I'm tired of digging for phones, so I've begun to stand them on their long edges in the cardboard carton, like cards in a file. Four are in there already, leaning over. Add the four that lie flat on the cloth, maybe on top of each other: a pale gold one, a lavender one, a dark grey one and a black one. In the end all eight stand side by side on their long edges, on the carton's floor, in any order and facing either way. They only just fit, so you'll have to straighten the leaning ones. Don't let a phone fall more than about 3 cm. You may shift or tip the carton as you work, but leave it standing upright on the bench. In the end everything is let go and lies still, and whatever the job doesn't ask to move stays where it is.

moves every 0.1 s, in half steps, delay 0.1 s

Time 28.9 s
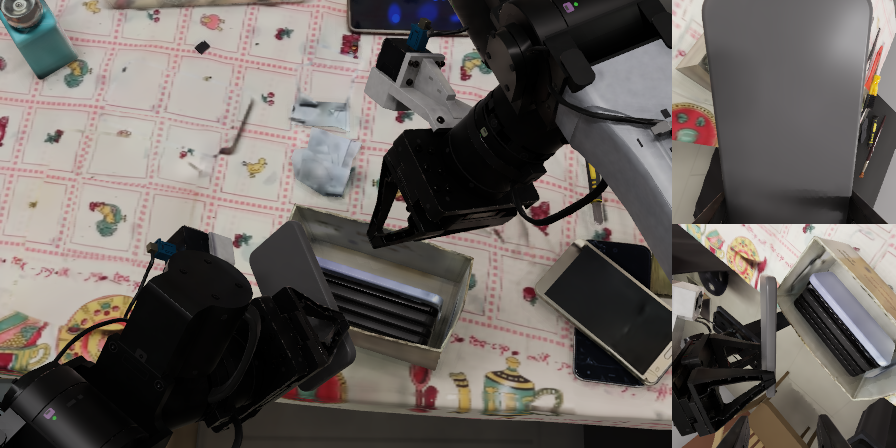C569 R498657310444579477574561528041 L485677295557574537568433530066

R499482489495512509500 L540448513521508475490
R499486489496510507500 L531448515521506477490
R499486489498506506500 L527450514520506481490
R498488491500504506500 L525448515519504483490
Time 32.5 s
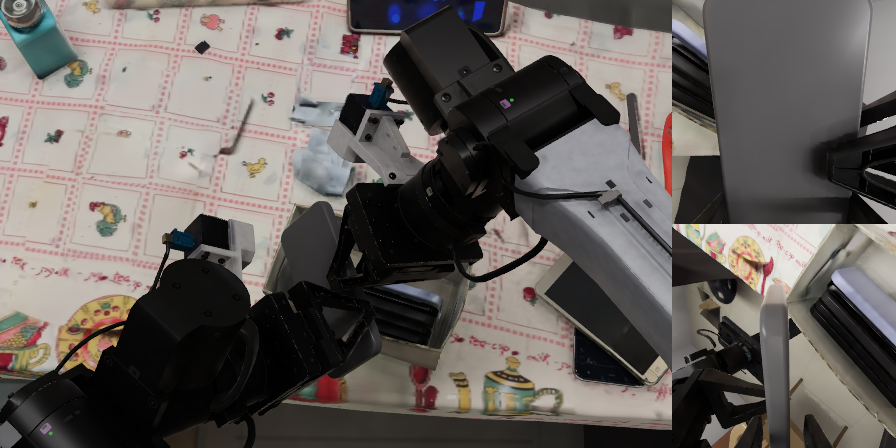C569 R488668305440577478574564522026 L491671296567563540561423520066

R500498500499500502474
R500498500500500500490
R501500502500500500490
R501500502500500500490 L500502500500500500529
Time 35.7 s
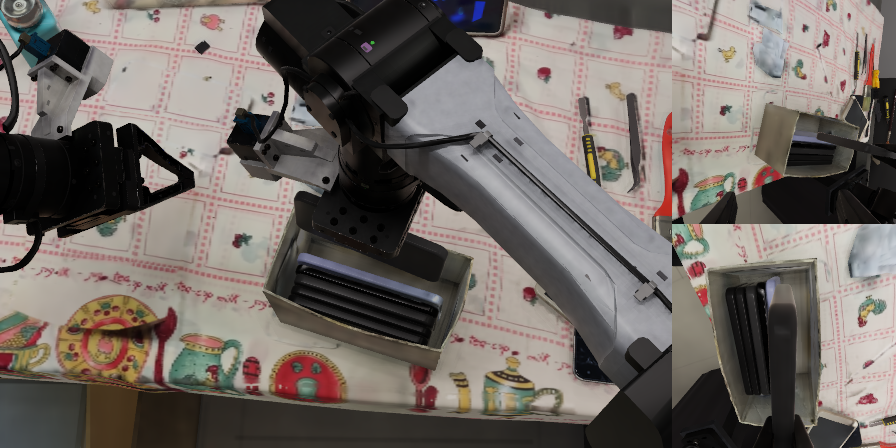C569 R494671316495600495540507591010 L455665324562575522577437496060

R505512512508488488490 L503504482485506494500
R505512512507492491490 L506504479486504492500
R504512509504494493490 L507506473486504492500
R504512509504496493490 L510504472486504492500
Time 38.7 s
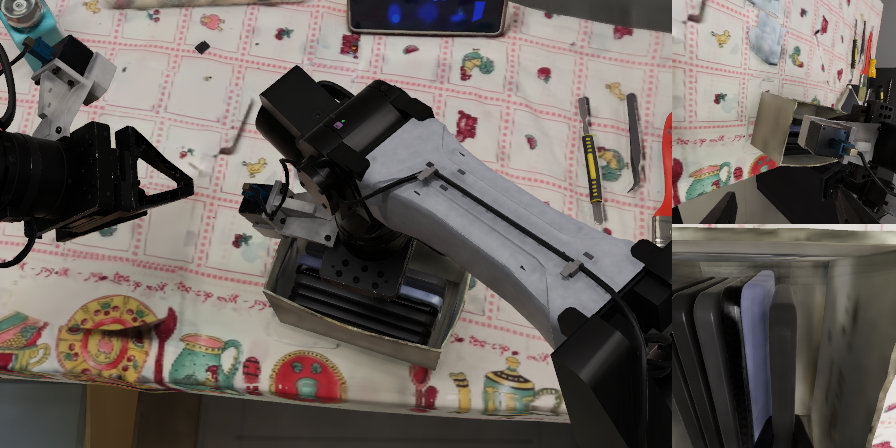C569 R495695315503600496533503594010 L455665322565574516575434498060

R497486497503504505490
R497484497503504503490
R497482497503504503490
R497482497503504503514
R497482497503504505505
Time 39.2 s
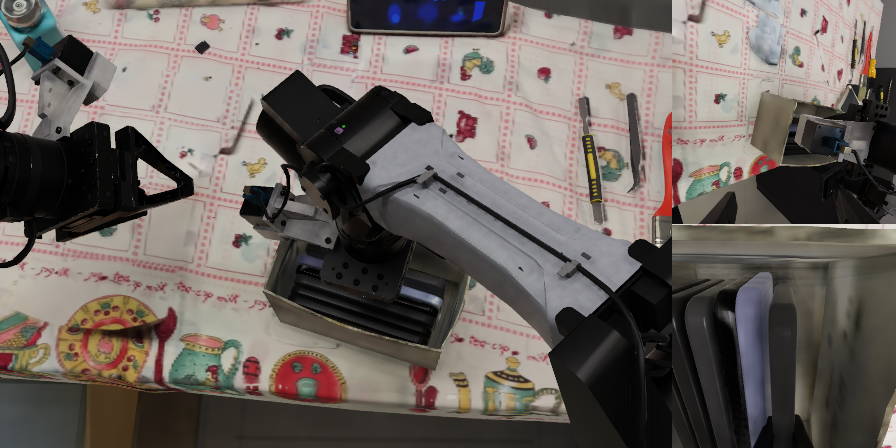C569 R495695315503600497533502594011 L455665322565574516575434498060

R497482497
R496486491
R500480492
R501472496
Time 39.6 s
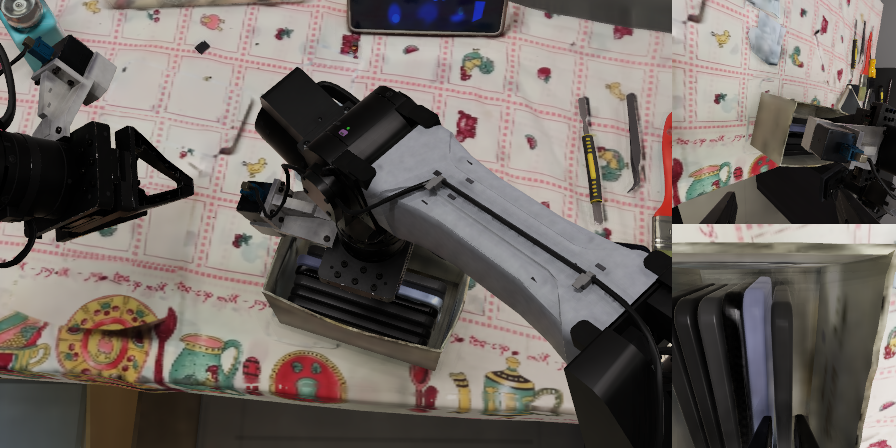C569 R494693315501600499534501594015 L455665322565574516575434498060

R500432500
R496392505
R499410504
R505448495
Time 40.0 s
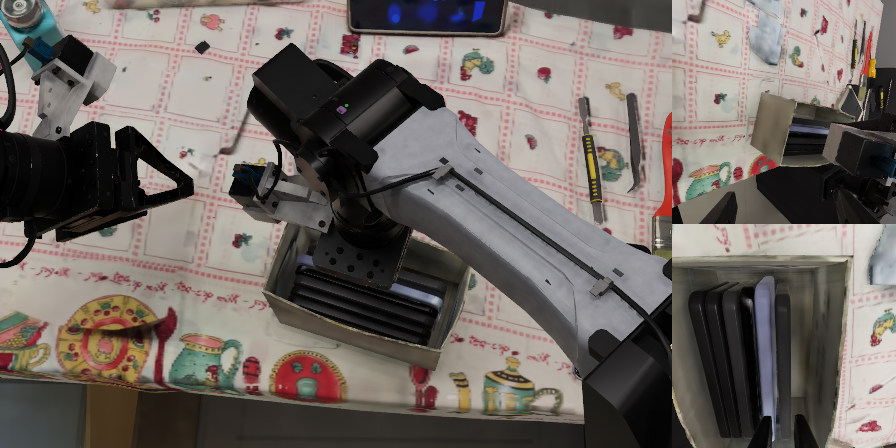C569 R493683316499600500534501594015 L455665322565574516575434498060

R514490487493500494500
R508504494493500494500
R502504501
R499504504
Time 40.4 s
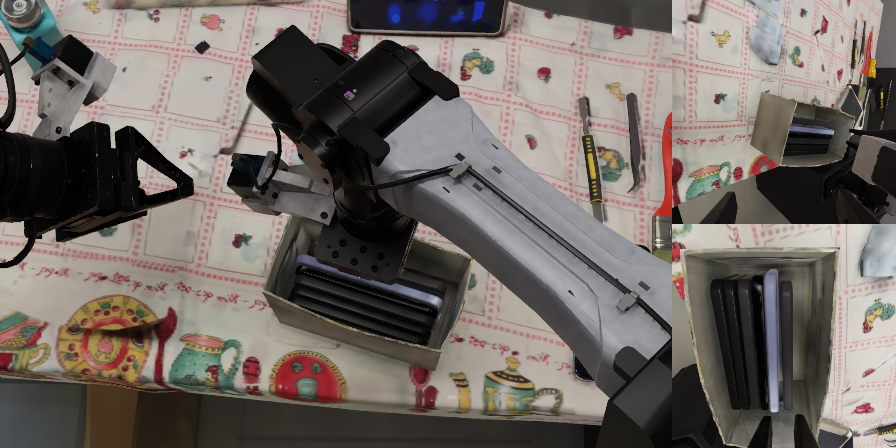C569 R495678314500600498534501594015 L455665322565574516575434498060

R496504505
R496504507
R498506506
R499506504
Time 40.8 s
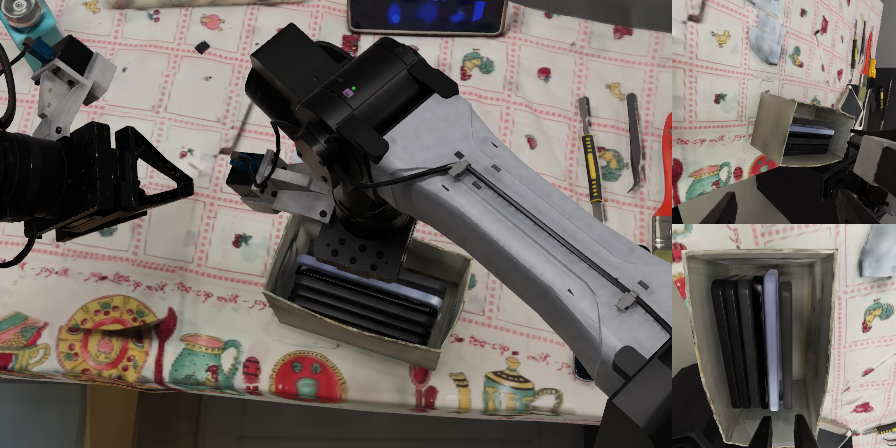C569 R494678315500600498534501594015 L455665322565574516575434498060

R501504502
hold
hold
hold
R530500496501506502521
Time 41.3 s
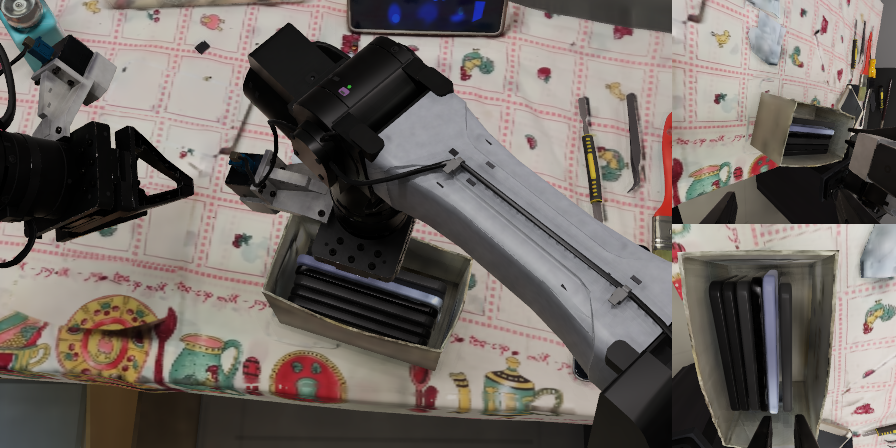C569 R494679315501600498534502594015 L455665322565574516575434498060

R559502489503512505522
R584502482505514505512
R566490487509512507500
R558484491512510510522
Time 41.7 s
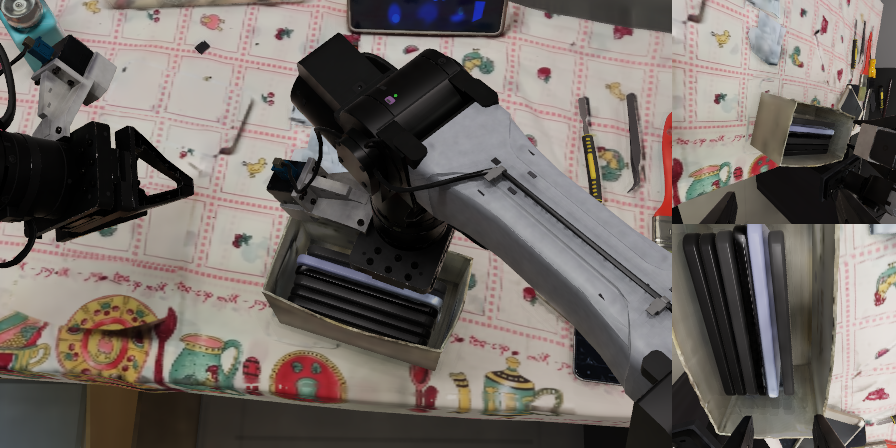C569 R504681312501600496541503591036 L455665322565574516575434498060

R561492490510510509522
R577500484508510508511
R563496490508508508500
R559496489510506509519
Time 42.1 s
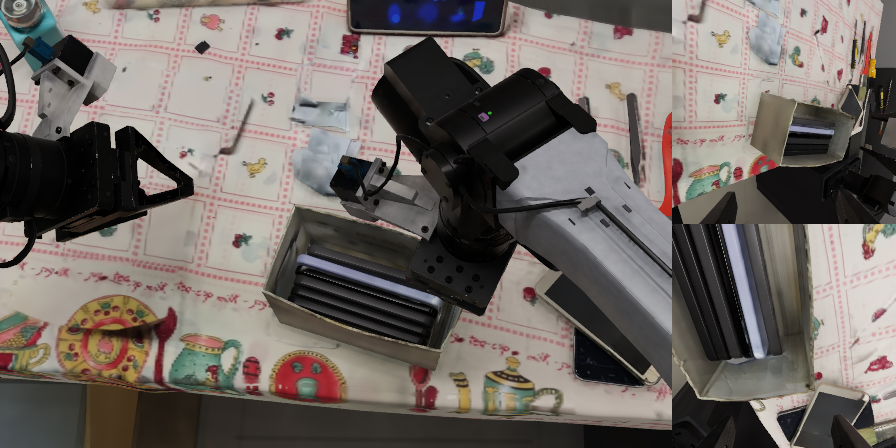C569 R515680310498600498548502587058 L455665322565574516575434498060

R563502488508508508519
R578506480508510508510
R559502487507506506500
R558506487509504507514
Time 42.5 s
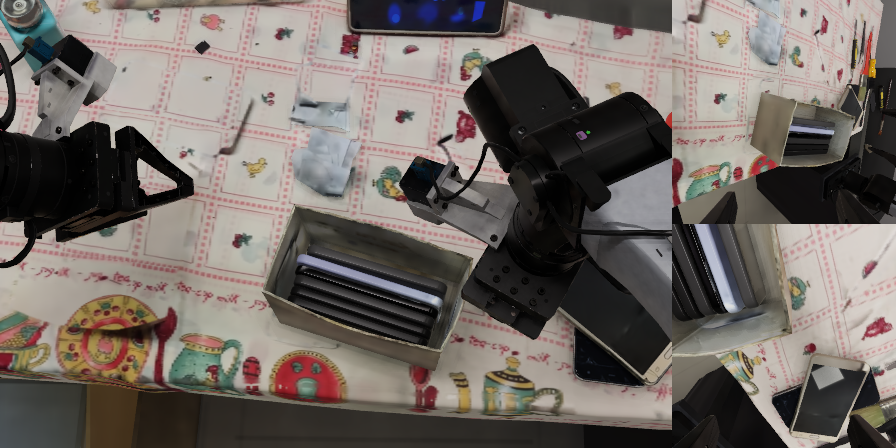C569 R527680308495600500556502583076 L455665322565574516575434498060

R558514487508504508514
R574524479506508508507
R558514487507506506500
R551520489509502507500
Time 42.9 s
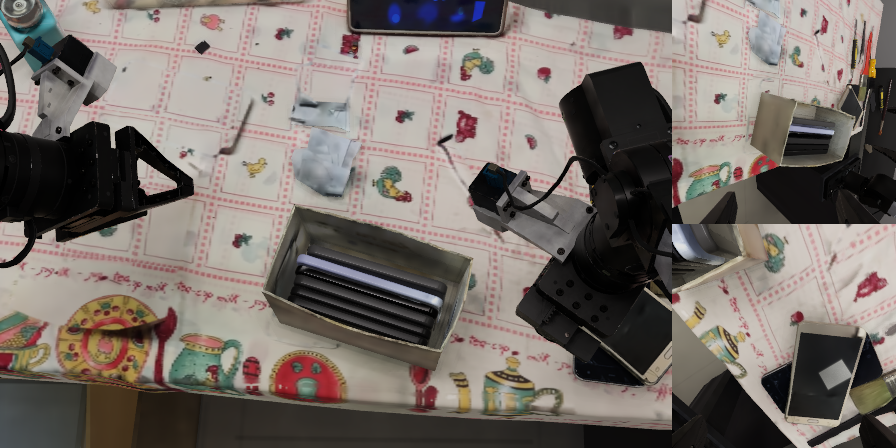C569 R538683305492600502562503578090 L455665322565574516575434498060

R553530490511502507500
R562540484509504507500
R548528490509502505500
R536524497509498505504
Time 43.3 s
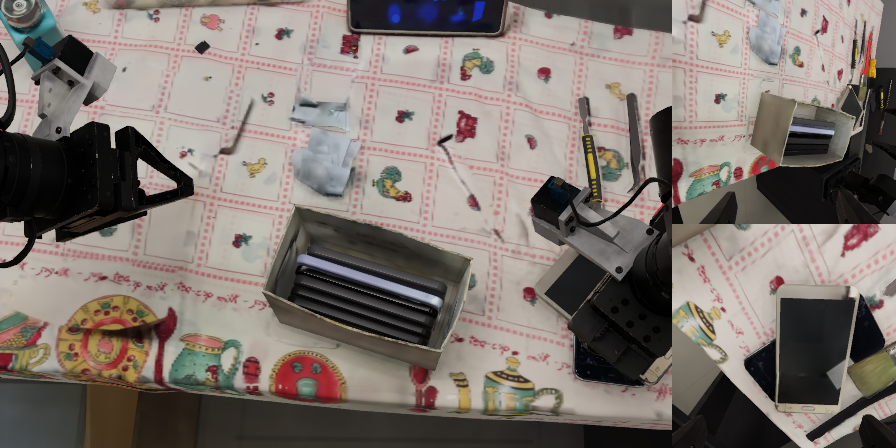C569 R550688302490599504569504572090 L455665322565574516575434498060

R529522500511496505504
R528524495509498505500
R526522495510498503500
R518518497510496503500
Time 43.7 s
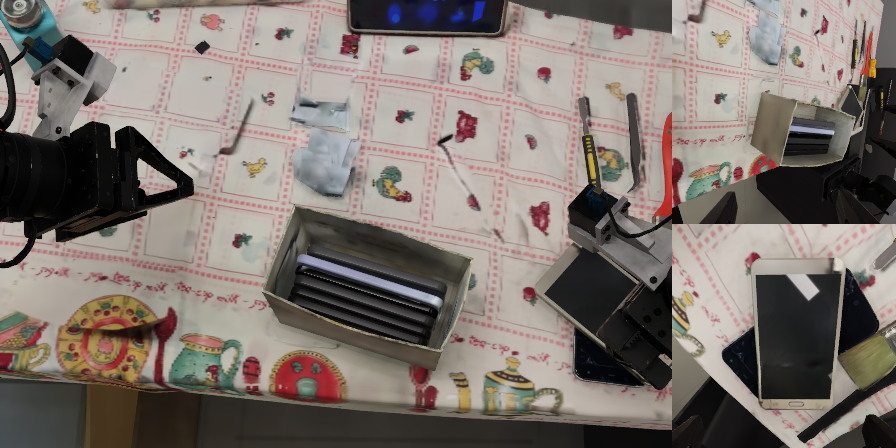C569 R554691302488599506570504571093 L455665322565574516575434498060

R513514497508496502500
R513512499508496502500
R511512499506498502500
R511514497506498502500
